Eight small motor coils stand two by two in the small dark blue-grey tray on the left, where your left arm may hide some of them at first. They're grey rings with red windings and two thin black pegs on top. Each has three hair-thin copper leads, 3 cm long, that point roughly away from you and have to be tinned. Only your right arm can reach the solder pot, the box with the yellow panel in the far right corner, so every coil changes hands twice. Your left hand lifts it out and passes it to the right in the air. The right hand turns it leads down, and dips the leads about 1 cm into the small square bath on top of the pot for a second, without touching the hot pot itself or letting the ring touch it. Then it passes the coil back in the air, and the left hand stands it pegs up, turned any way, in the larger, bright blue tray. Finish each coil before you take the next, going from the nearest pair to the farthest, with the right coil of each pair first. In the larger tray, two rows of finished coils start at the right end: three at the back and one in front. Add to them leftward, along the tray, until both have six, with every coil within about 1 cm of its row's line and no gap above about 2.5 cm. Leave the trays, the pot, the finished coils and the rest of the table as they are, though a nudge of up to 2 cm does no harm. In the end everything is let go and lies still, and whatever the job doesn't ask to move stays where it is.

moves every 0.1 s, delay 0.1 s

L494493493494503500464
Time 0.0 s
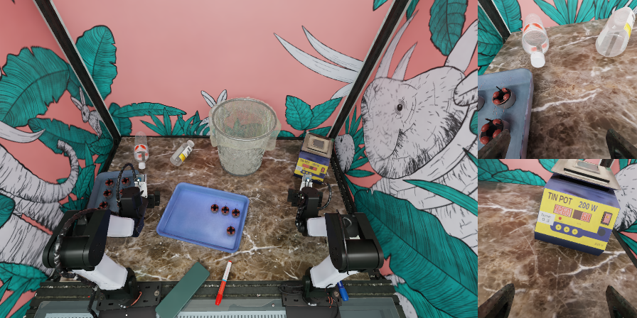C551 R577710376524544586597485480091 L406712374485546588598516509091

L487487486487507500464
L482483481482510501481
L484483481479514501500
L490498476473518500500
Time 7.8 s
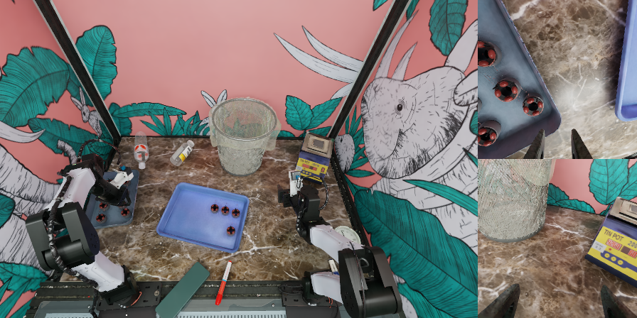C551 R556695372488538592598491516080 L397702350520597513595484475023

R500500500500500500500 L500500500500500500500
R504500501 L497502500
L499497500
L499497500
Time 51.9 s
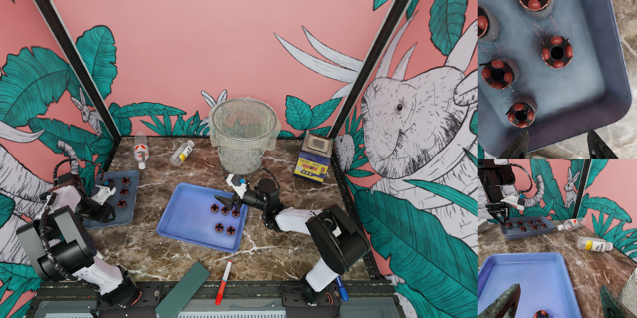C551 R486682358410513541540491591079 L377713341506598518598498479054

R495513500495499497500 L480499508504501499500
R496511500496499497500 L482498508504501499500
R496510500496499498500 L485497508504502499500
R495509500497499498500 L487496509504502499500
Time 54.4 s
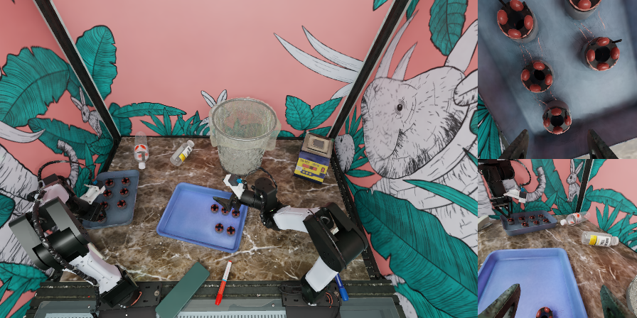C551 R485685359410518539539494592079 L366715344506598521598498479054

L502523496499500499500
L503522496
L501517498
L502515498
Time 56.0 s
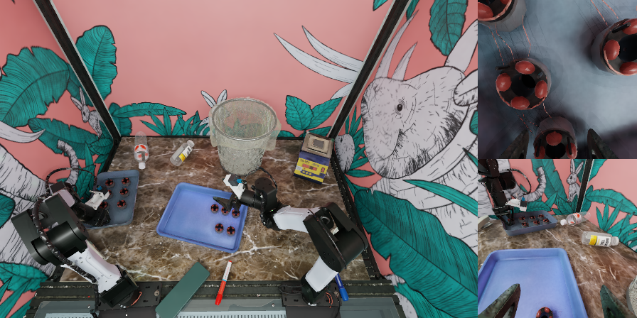C551 R485685359410518539539494592079 L367725343507598521598498480054

L501500499500501500468
L500500499500500500468
L500500499499500500483
L501500499499500500488
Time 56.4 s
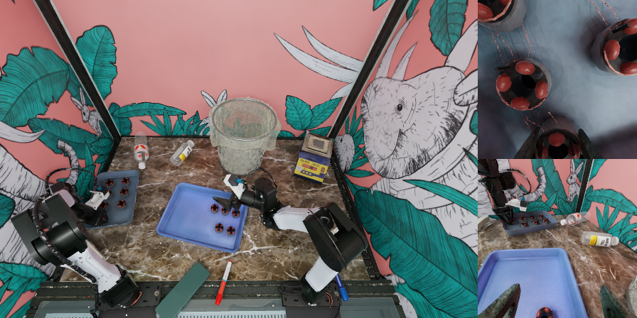C551 R485685359410518539539494592079 L367725343506597521598498479035

L500500499499500500488
L500500499499500500488
L501481499
L501462499
L515446503498500495490
L527435509499500492490
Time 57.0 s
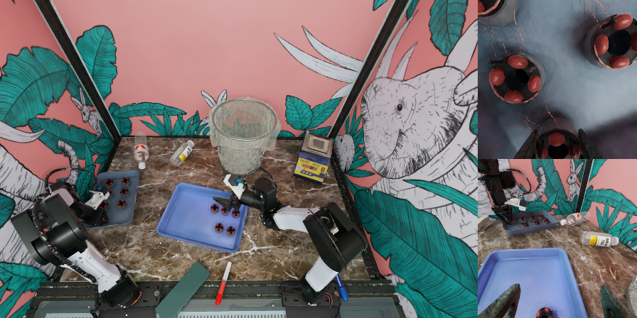C551 R485685359410518539539494592079 L368722342509598518598495479035

L539443509498500490490
L550456506497500487490
L552466502495498486490
L536474501497497490490
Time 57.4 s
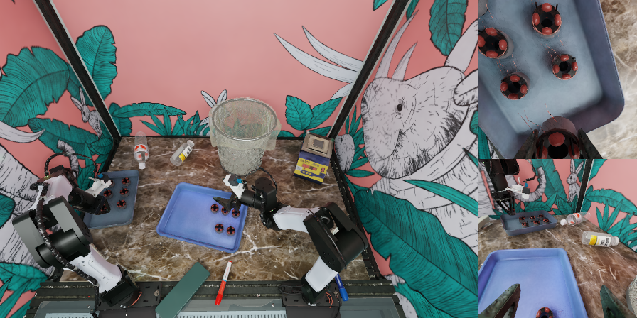C551 R485685359410518539539494592079 L377708346517597516596487477035

L534472504498497491490
L536470507499497492490
L543467509499497490490
L534472507500497492490
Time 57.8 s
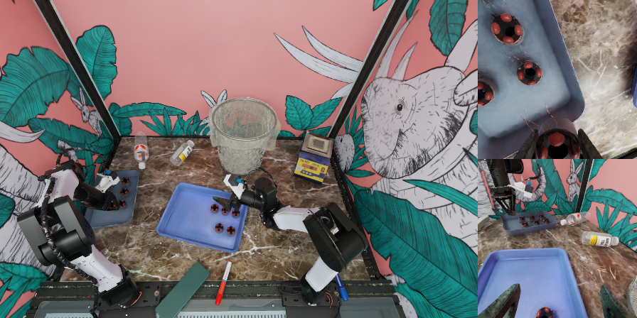C551 R485685359410518539539494592079 L385704346525596511595478478035

L534472505500496492490
L537472506499497491490
L545469508499497490490
L536472507500498492490
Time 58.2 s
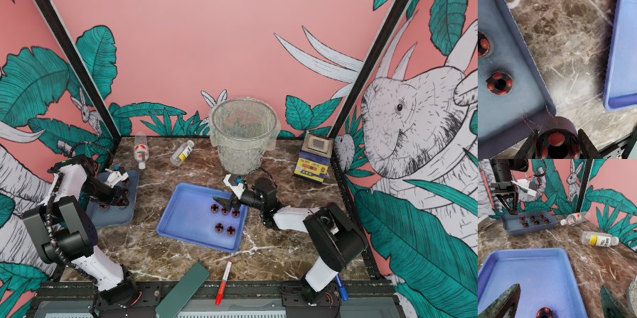C551 R485685359410518539539494592079 L397699349533594508593469479035

L536474505499497491490
L538474505499496490490
L544472507499497489490
L536476506500498491490
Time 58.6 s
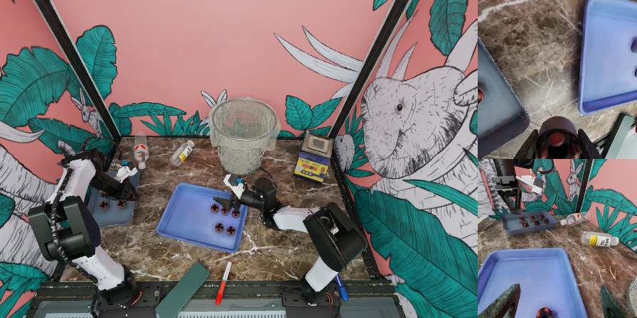C551 R485685359410518539539494592079 L408695351540591506590462480035

L536476505499497490490
L539476505499497490490
L546474507499497488490
L537478506500498490490
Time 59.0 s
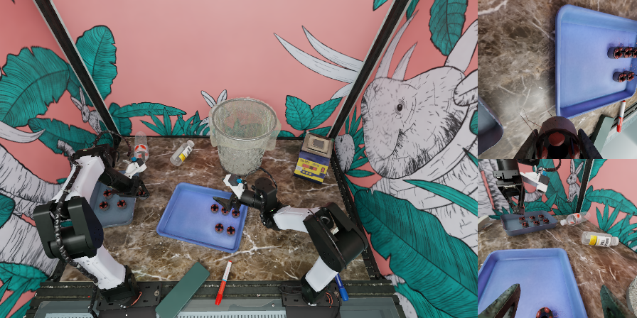C551 R485685359410518539539494592079 L418691353547588505587455481035

L537478506498497490490
L539478506497497489490
L547476508496497487490
L538481506497498489490
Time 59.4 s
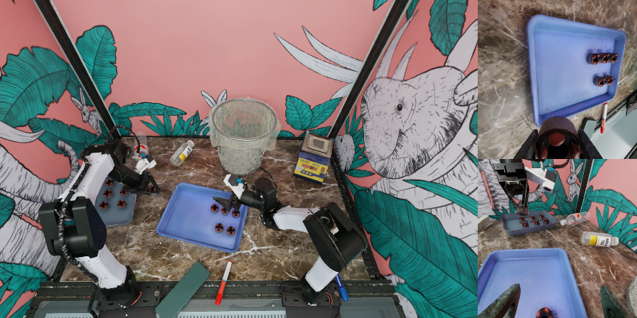C551 R485685359410518539539494592079 L429687355553584503583448482035

L537482505496497489490
L540481506496497488490
L548479508496498487490
L539481507497499489490
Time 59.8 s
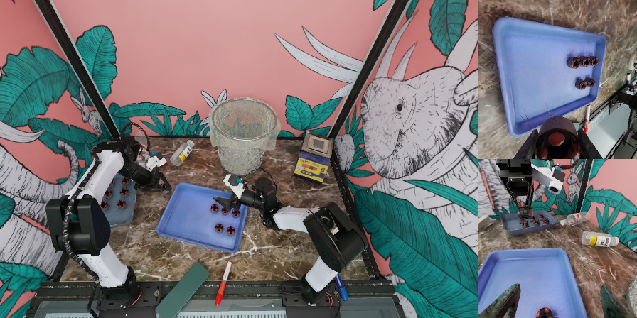C551 R485685359410518539539494592079 L440685356560580499579440486035

L538481508498498489490
L540481509498497488490
L547480510498497486490
L539482508499498488490
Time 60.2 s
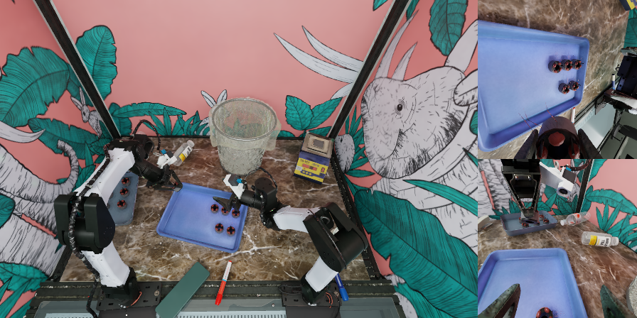C551 R485685359410518539539494592079 L449683357565576497575435489035

L540482509499498488490
L542481510499498487490
L550481510499499486490
L541482508499499488490
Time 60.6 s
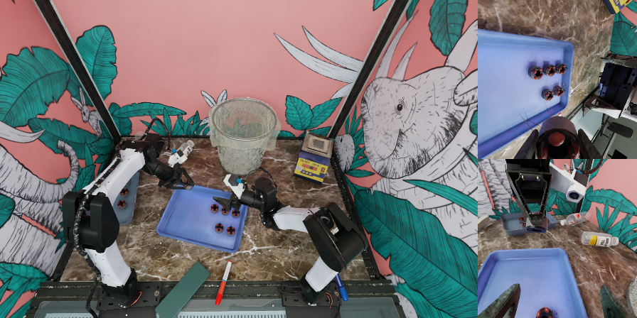C551 R485685359410517539539494592079 L462682358572569495569428492035

L541485507500499490490
L540487506502498492490
L543490506502498493490
L539492503502499494490
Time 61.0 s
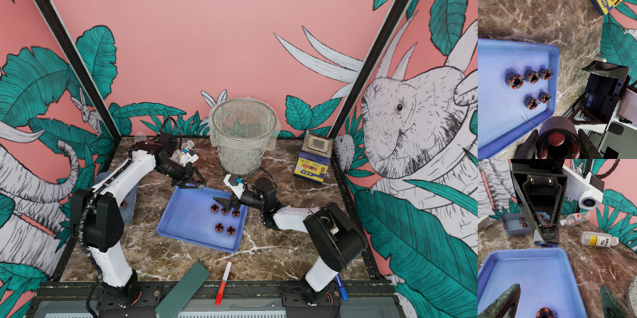C551 R485685359410517539539494592079 L473681359575565494565424493035

L530497501501499495490
L523501502501498496490
L519503500501499496490
L518502500502499497490
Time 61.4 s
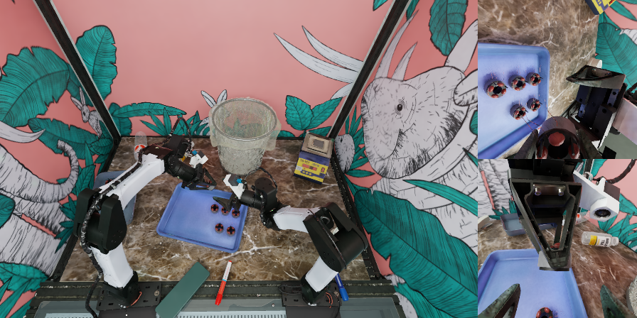C551 R485685359410517539539494592079 L481682358577564494563423494035

L516499501503499497490
L514498502504499497490
L513497502504499497490
L513497502504500498490
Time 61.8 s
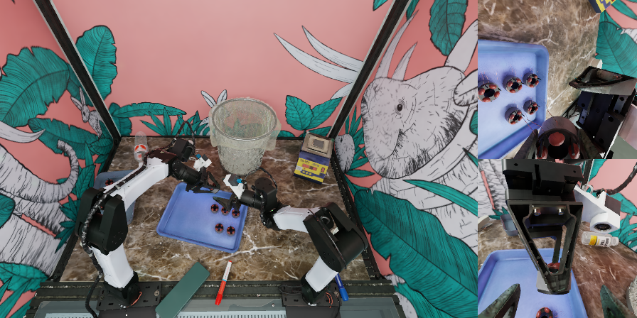C551 R485685359410517539539494592079 L484685357577563493563422496035

L513496502504500498490
L511494503505500498490
L508495503504499498490
L506495504504499498490
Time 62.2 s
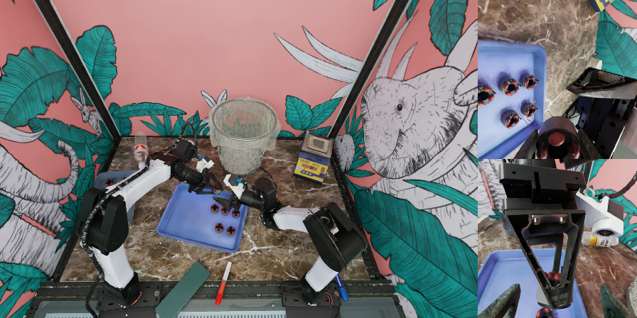C551 R485685359410517539539494592079 L486686357578563493562422495035

L505494503504499498490
L505492503504500498490
L505492503504500499490
L505491503504500499490
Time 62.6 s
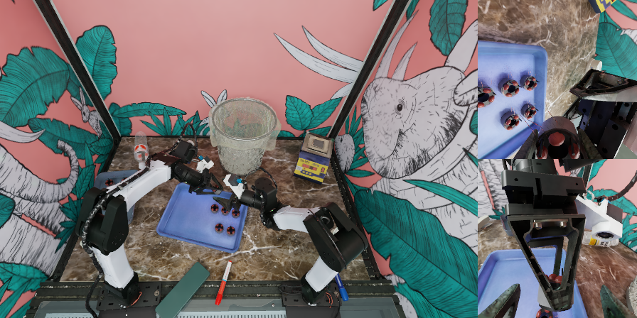C551 R485685359410517539539494592079 L487687357578562494562422495035

L504492502504500499490
L502492503503500499490
L500492502
L500493502
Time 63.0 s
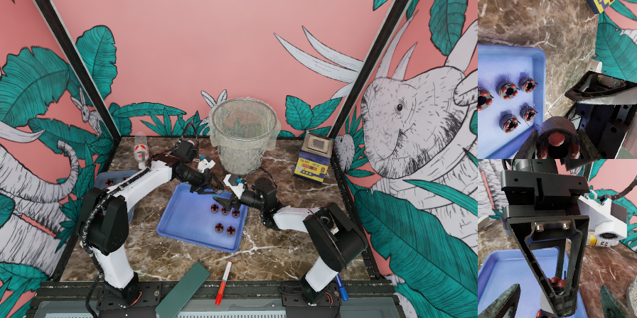C551 R485685359410517539539494592079 L488687357578562494562422494035

L500493501
L500493501
L500494501
L500497500
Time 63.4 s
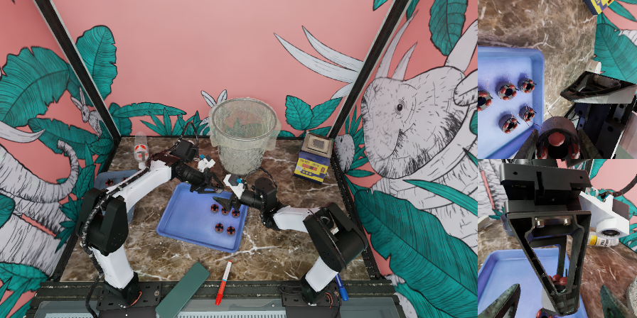C551 R485685359410517539539494592079 L488685358578562495562422493035

hold
L499502499
L499502499
L499502499
L499502499
L499502499
hold
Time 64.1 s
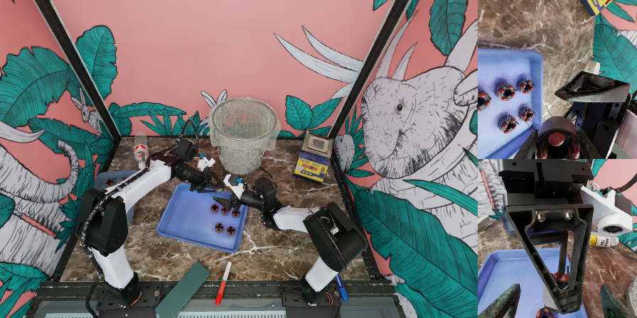C551 R485685359410517539539494592079 L488685358578562496562422493035

hold
R500501500500500500460
R500501500500500500460
R500500500500500500461
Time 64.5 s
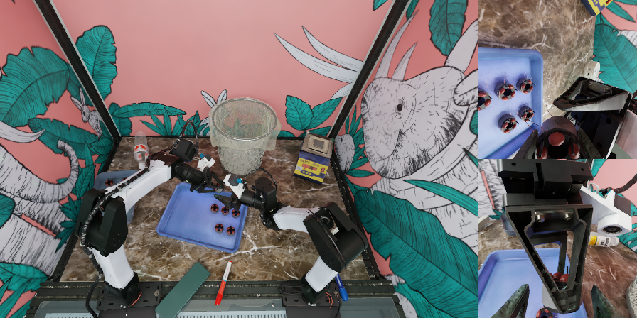C551 R485685359410517539539494592051 L488685358578562496562422493035

R500501500500500500482
R500501499500500500488
R500501499500500500488
R500501499500500500488
L500501501500500500520
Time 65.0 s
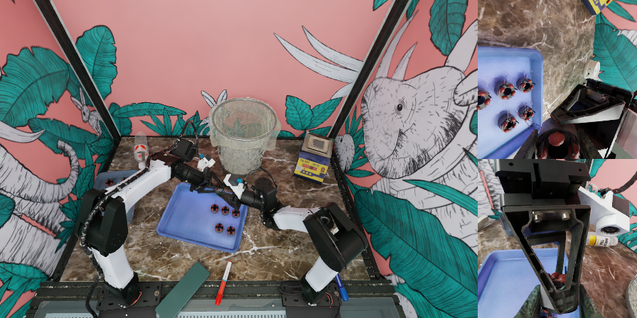C551 R485685359410517540539494592035 L488685357578562495562422493035

L500501500500500500520
L500501500500500500515
hold
hold
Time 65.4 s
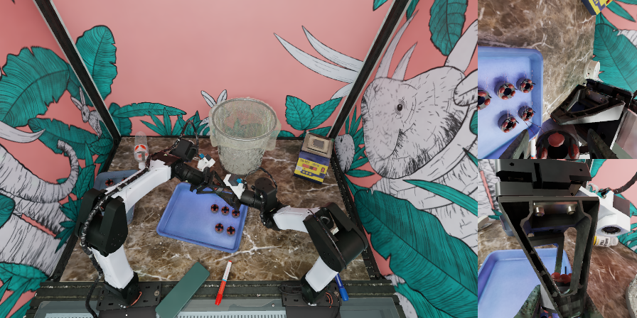C551 R485685359410517540539494592035 L488685357578562495562422493054

hold
R507506497 L500501500500500500516
R514511494 L500501500500500500516
R522518492 L500501500500500500508
R526517492
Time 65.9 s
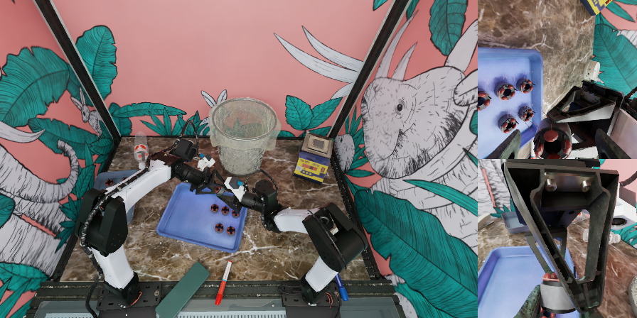C551 R487688356410519539539495592035 L488685358578562496561421493070

R535508497500506505490
R540499500499510508490
R537493502499511510490
R538482507499513512490
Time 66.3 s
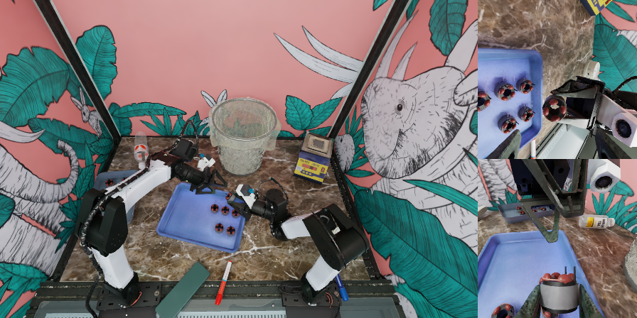C551 R498696354412520544545500589035 L488685358579562496561421493070

R540475510499515514490
R537476511498515512490
R539477513497516512490
R541479515495517512490
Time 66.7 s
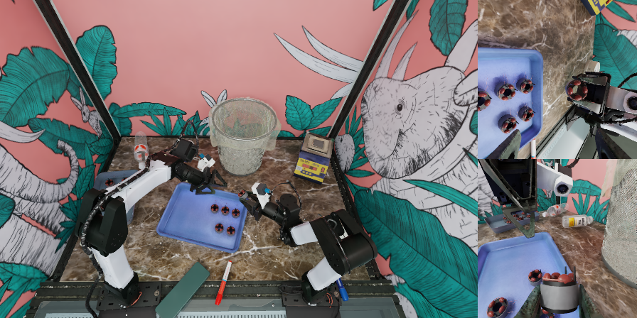C551 R508693356417514554555506583035 L488685358578562496562421493070

R539483514495516511490
R540483516494517512490
R541484517494517512490
R538485516494516511490
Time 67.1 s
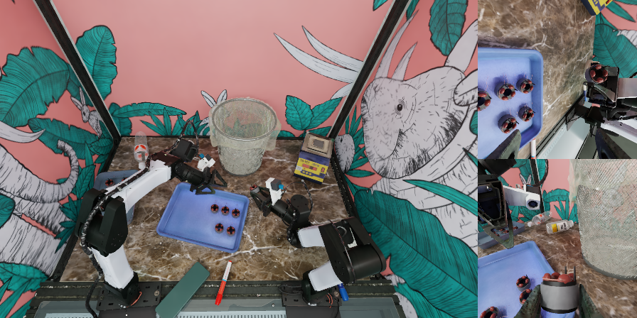C551 R520688361426508567567517572035 L488685357578562496562421493070

R540485518493517511490
R540487518492517512490
R538490518492516511490
R540490521491517511490
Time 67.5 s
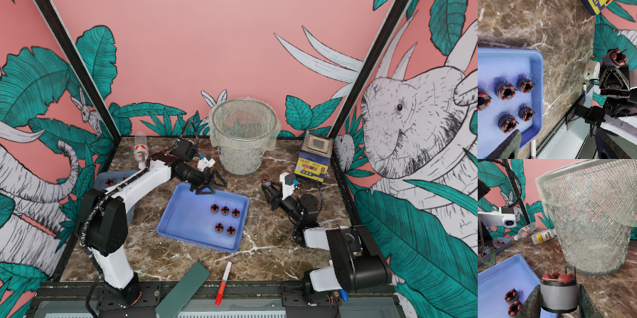C551 R531684366436505577575527560035 L488685357578562496562421493070

R541488524491518511490
R538485523493517511490
R539483526493518511490
R541485526492518512490
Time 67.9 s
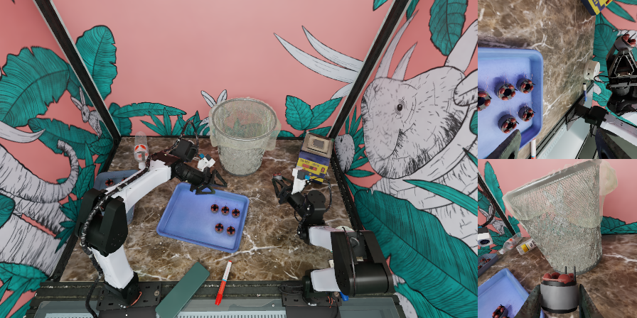C551 R542682371448506585580538546035 L488685357578562496562421493070

R539486525493517511490
R540485526493518511490
R540486527492519511490
R538487526493518510490
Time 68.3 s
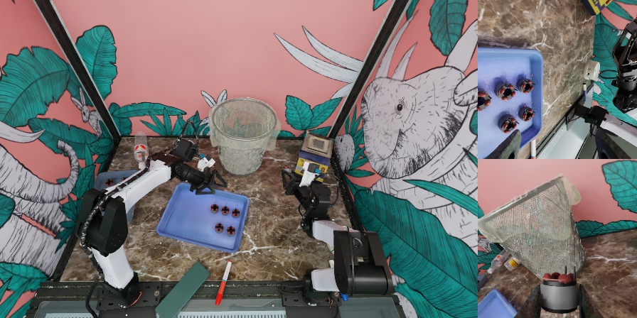C551 R552679378461507592582549531035 L488685357578562496562421493070

R541488528492519511490
R542492529491519512490
R539496528491518511490
R540497529491519511490
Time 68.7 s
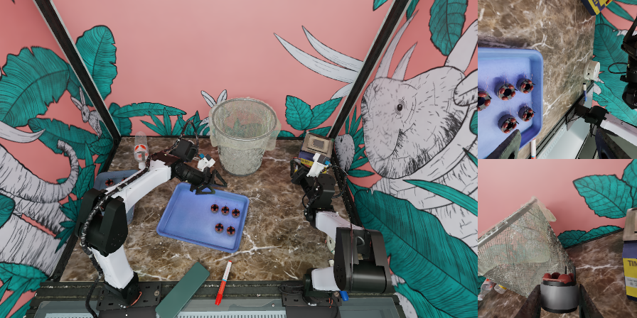C551 R561674387475510596581557515035 L488685357578562496562421493070

R541497530490520511490
R539496528491518510490
R540495529492519511490
R541498530491520511490
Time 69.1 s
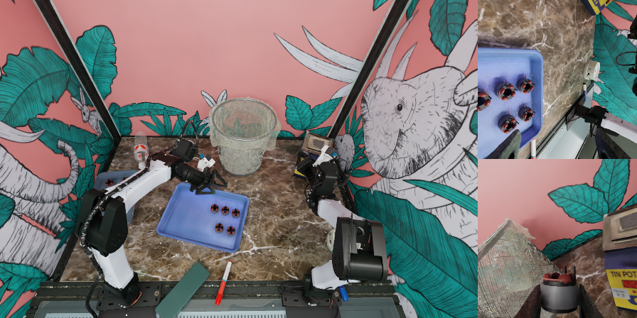C551 R570673396489515598576565498035 L488685357578562496562421493070

R538500528492519510490
R539500529492520510490
R540500530492521511490
R537500528492519510490
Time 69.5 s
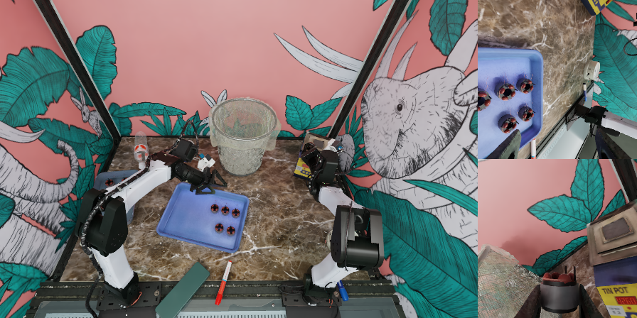C551 R578673406502522597568571482035 L488685357578562496562421493070

R537501529492520510490
R538504529491521511490
R535505527492519510490
R534509527491520510490
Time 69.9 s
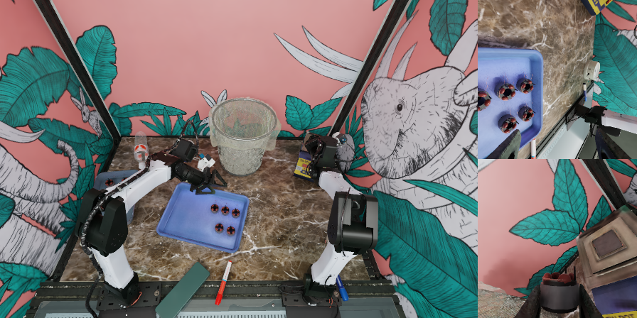C551 R586673417515529594557575468035 L488685357578562496562421493070

R534512527491521511490
R532512525491520510490
R530517524491520510490
R527521520491520509490
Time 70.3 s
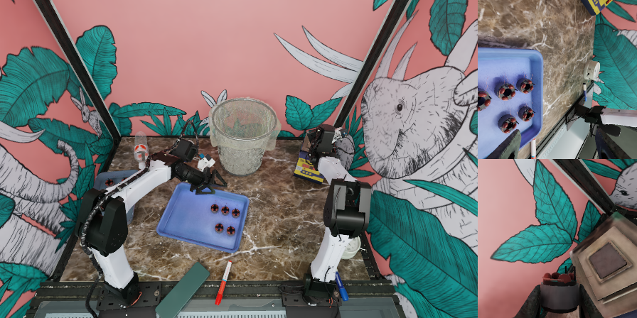C551 R592676428526537589544578455035 L488685357578562496562421493070

R525522519491519509490
R521518510492516506490
R515517500494511504490
R511516495496508501490
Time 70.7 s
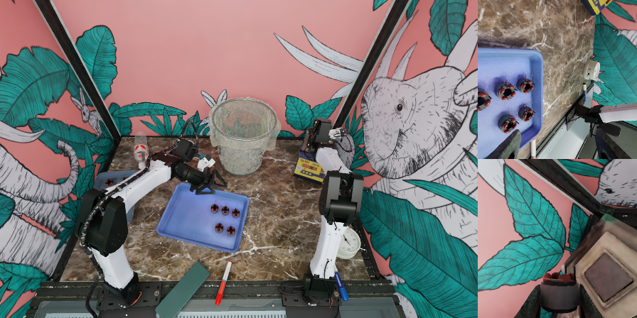C551 R598682435534545582531577444035 L488685357578562496562421493070

R509515495498506500490
R508517496498505499490
R508518496498504499490
R508515498499504499490
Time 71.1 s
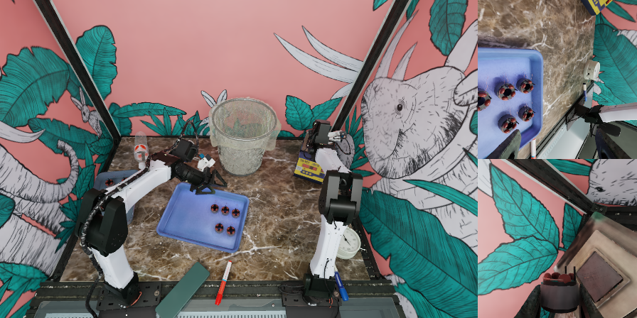C551 R598686434536548580528576442035 L488685357578562496562421493070

R507512498500504499490
R507511499500504499490
R507512499500504499490
R508510499500504499490
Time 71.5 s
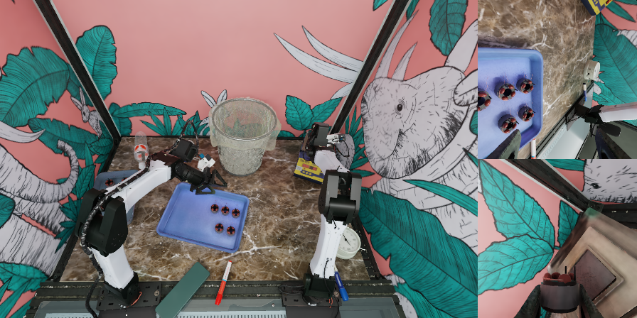C551 R598689434536548580528576442035 L488685357578562496562421493070

R508507498499504499490
R507505498499504498490
R507503498500504498490
R507503498500504498490
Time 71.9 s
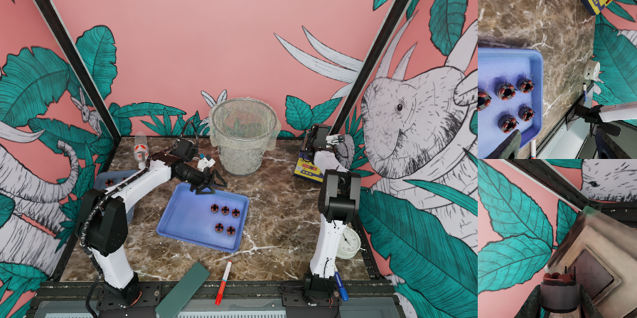C551 R598690434536548580528576442035 L488685357578562496562421493070

R507503498499503499490
R506503498499503499490
R505503498
R504502499
